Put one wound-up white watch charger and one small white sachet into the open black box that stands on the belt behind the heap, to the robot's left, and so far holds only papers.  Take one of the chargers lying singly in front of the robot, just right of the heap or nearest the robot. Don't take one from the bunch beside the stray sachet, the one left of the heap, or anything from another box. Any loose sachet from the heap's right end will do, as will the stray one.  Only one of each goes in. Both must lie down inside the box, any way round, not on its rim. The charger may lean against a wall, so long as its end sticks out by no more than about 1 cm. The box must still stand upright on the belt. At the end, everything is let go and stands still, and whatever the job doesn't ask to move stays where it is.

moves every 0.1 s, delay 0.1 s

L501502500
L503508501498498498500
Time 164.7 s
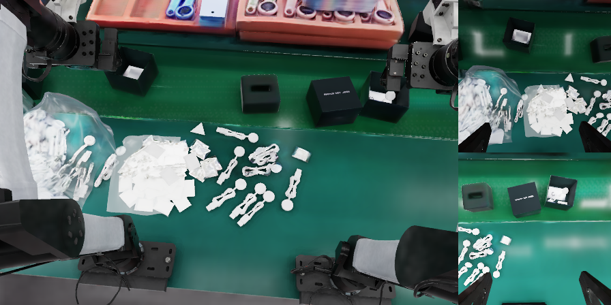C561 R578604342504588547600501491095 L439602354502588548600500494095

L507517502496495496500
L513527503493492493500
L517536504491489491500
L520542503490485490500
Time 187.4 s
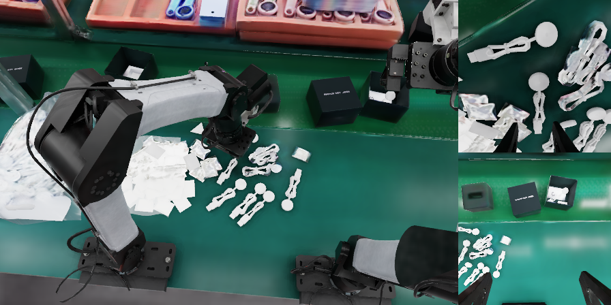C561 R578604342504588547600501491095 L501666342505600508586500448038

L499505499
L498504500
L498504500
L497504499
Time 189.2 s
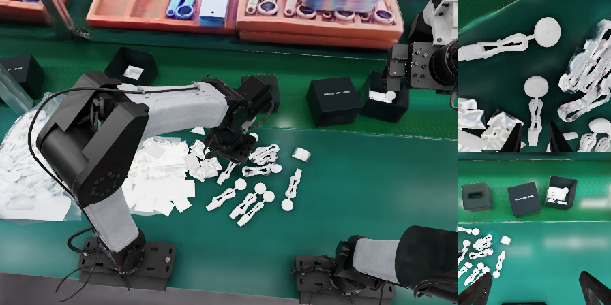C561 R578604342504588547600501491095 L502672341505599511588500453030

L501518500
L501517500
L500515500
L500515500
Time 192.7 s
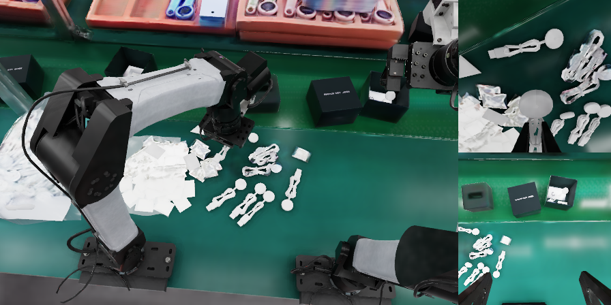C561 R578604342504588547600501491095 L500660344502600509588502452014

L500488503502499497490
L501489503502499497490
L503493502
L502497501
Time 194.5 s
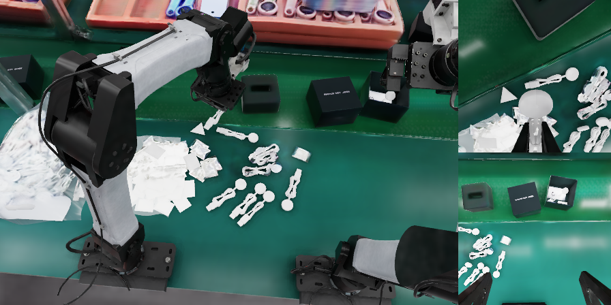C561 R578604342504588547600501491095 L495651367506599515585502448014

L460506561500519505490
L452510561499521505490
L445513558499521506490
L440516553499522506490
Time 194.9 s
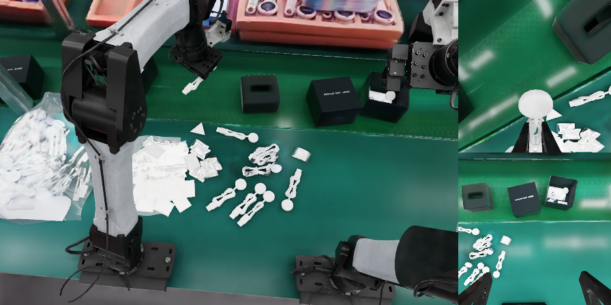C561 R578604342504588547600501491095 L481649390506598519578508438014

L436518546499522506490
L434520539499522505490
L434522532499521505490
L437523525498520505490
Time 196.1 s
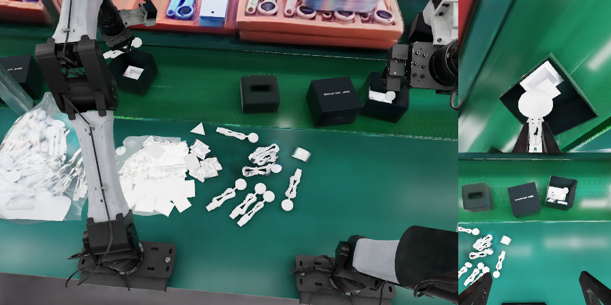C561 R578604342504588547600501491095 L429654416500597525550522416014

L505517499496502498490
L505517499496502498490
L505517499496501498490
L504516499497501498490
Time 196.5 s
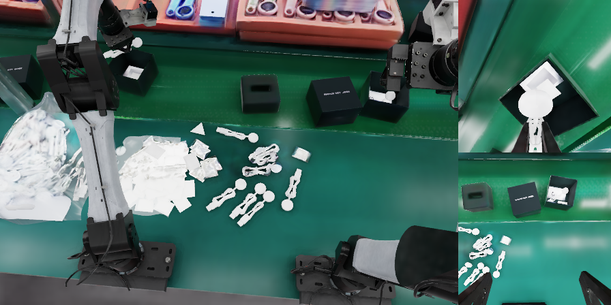C561 R578604342504588547600501491095 L430654416501597524549521415014

L504510499
L503505500
L502502501
hold
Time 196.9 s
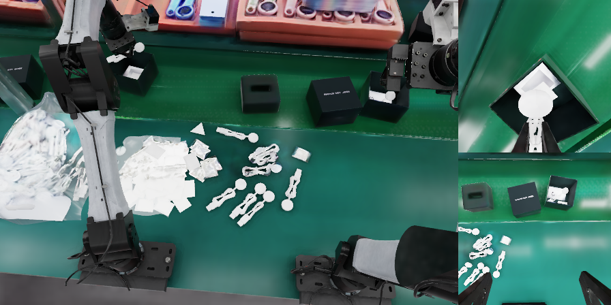C561 R578604342504588547600501491095 L430657416502598522549518414014

hold
hold
hold
hold
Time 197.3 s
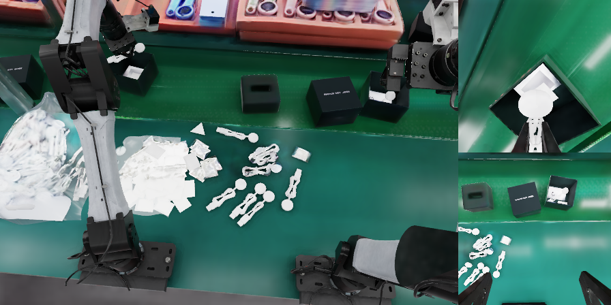C561 R578604342504588547600501491095 L430658416502598522549518414014

hold
L501503500499500500490
L503507500
L503512500498501500490
L502516499497500499490
L502516500
L502518501497500500490
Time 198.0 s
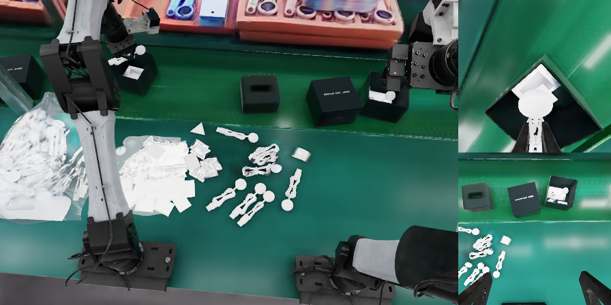C561 R578604342504588547600501491095 L430660416503598521549517414014

L502520500496500500490
L501518501497500500490
L501516502498500500490
L501515502498500500490
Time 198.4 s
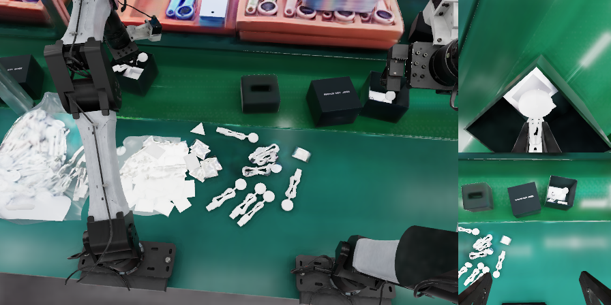C561 R578604342504588547600501491095 L431667415503599516549513414014

L501518502
L502521501496500500490
L501517500
L502514500
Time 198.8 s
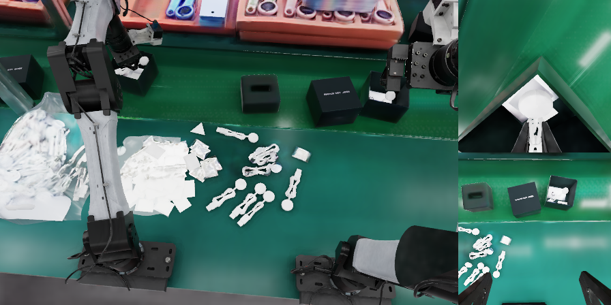C561 R578604342504588547600501491095 L431671416504599515549511413014

L502509499
L502509500498500500490
L502508500
L502508501
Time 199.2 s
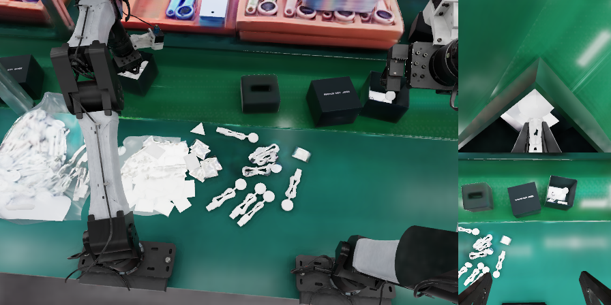C561 R578604342504588547600501491095 L431675416504599513549510413014

L502509500498500500490
L502508499
L502508499
L502505499
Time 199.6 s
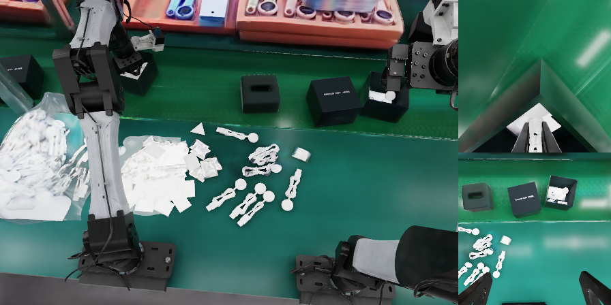C561 R578604342504588547600501491095 L431677416504599512549509413014

L502503499
L502502499
L502502499
L502502499
L502502499
L502502500
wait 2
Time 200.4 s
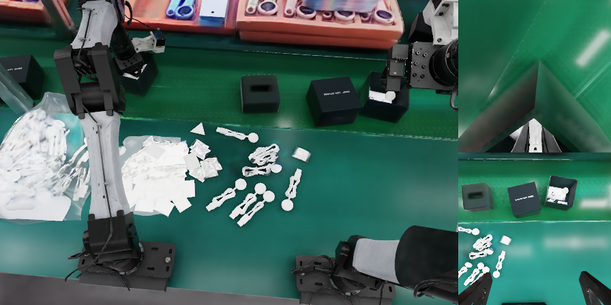C561 R578604342504588547600501491095 L431678416504599512548508413014

L499498500
L499497500
L499497500
L499498500500500500514
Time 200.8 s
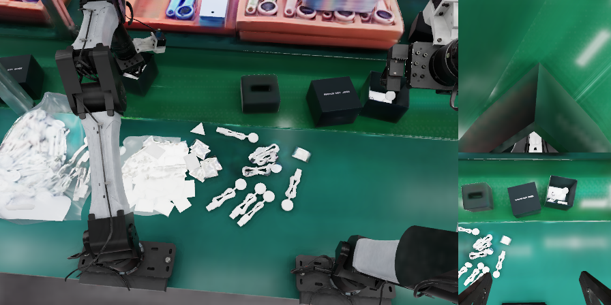C561 R578604342504588547600501491095 L431678416504599512548508413014

L499499500500500500509
L499500499499500500507
L499501499
L499502499
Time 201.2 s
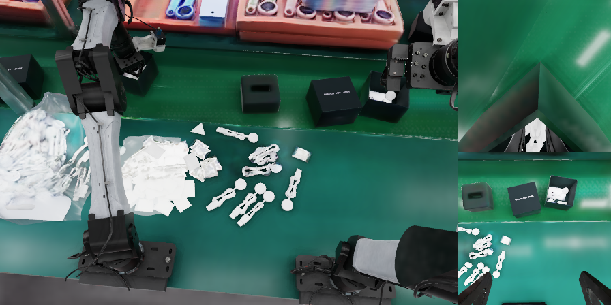C561 R578604342504588547600501491095 L431677416504599512548509413023

L499503498
L499503498
L499492499501500500500
L499482500503500501500
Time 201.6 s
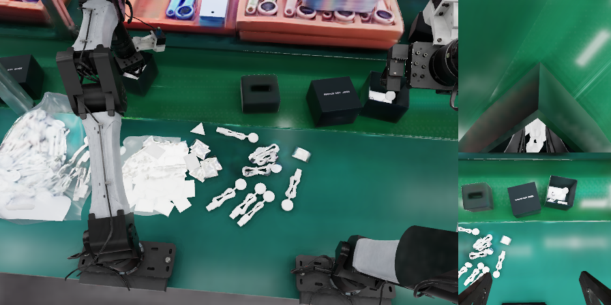C561 R578604342504588547600501491095 L431677416504599511548508413023

L500466500506500501500
L499451501509499501500
L498432505513499502500
L498421508516499502500
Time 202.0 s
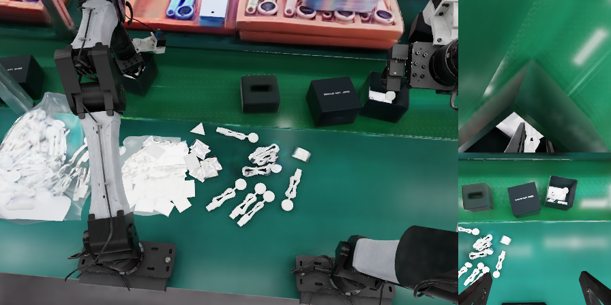C561 R578604342504588547600501491095 L431675414504599511548507413023

L499422504515499503500
L499427499513499503500
L500435488507499505532
L501442479502499508532
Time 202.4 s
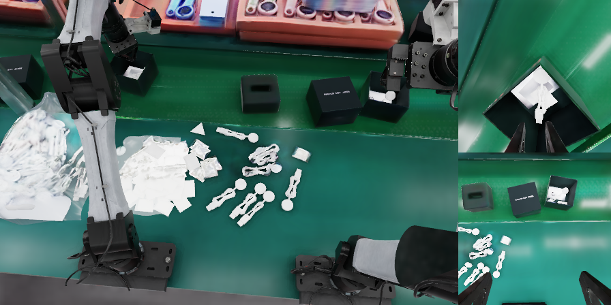C561 R578604342504588547600501491095 L431658415502598521548517414030

L501455482501499507517
L502466487502500506500
L500473494503499504500
L498476497504499503500
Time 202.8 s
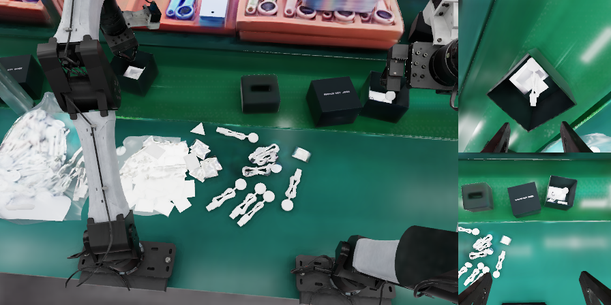C561 R578604342504588547600501491095 L432651411498598518547517413055

L498477499505499502500
L499478500505499502500
L499479501505499502500
L500484501504500501500
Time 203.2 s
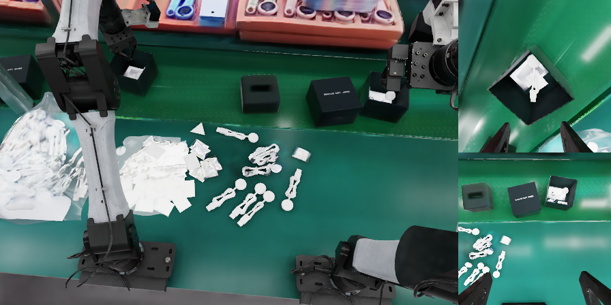C561 R578604342504588547600501491095 L431649410496598519547518414055

L501492501
L501499501
L501502501
hold
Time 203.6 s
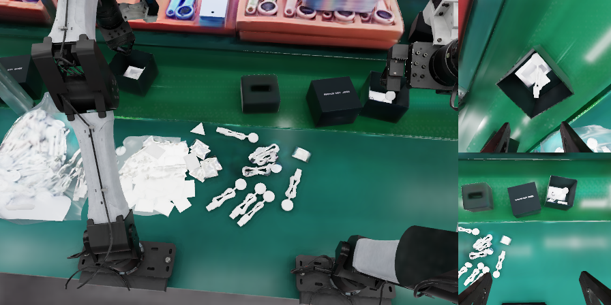C561 R578604342504588547600501491095 L431645410496598521547521414055

hold
L500502501
hold
hold
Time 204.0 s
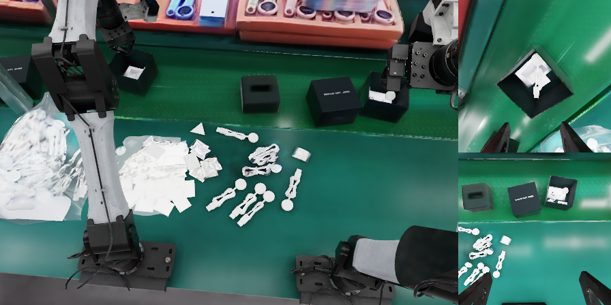C561 R578604342504588547600501491095 L431645410496598522547521414055

hold
hold
hold
hold
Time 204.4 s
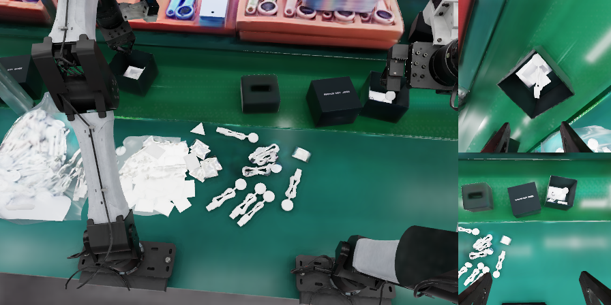C561 R578604342504588547600501491095 L431645410496597522547521415055

hold
hold
hold
hold
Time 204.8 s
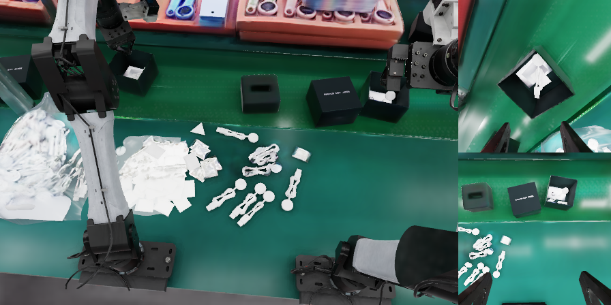C561 R578604342504588547600501491095 L431645410496597522547521415055

done
